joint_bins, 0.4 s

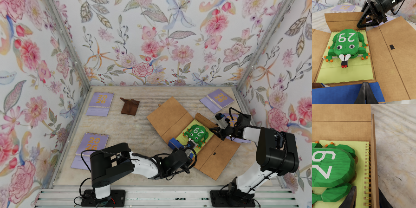R joints -16 98 43 -4 -46 -49, 363 -280 51, 54 60 -59, 74 -68 -1, 26. L joints -71 103 44 30 -19 -11, 197 -115 81, 57 -68 -46, -76 -65 1, 0. Camera -136 65 878, 64 -1 -77, 0 -100 1

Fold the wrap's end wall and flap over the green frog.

128 128 128 127 128 128 71 128 131 128 137 128 127 0
